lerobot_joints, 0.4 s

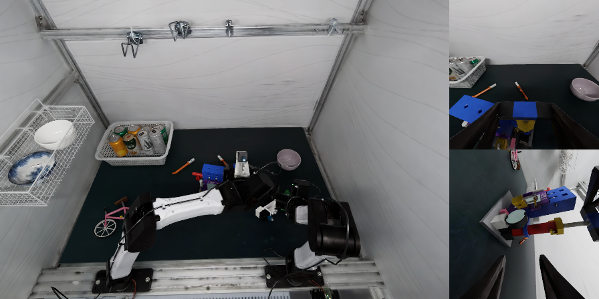R joints -10 88 19 34 -68 -106, 286 -193 92, 45 87 -22, 35 5 93, 51. L joints -70 122 105 -27 -66 -38, 329 -116 226, 95 6 -29, 4 -100 -6, 71. Camera -138 -58 879, 65 -1 -76, -2 -100 -1
{"right_j1.pos": -9.5, "right_j2.pos": 87.7, "right_j3.pos": 18.7, "right_j4.pos": 34.4, "right_j5.pos": -68.0, "right_j6.pos": -105.7, "right_grip.pos": 58, "left_j1.pos": -69.8, "left_j2.pos": 121.8, "left_j3.pos": 104.9, "left_j4.pos": -27.4, "left_j5.pos": -66.0, "left_j6.pos": -37.7, "left_grip.pos": 81}

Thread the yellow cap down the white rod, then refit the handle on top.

{"right_j1.pos": -9.5, "right_j2.pos": 87.7, "right_j3.pos": 18.7, "right_j4.pos": 34.4, "right_j5.pos": -68.0, "right_j6.pos": -105.7, "right_grip.pos": 58, "left_j1.pos": -69.5, "left_j2.pos": 120.9, "left_j3.pos": 109.2, "left_j4.pos": -29.2, "left_j5.pos": -66.9, "left_j6.pos": -37.4, "left_grip.pos": 69}
